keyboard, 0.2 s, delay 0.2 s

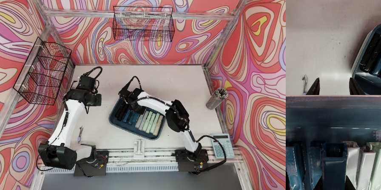R -4 918 433, 10 99 14, 93 -4 -37, 25. L -258 777 428, -1 91 40, 100 0 2, 44. Camera 980, 2 85 52, 100 -3 0

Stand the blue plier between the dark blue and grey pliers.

R> d1 f6 x16
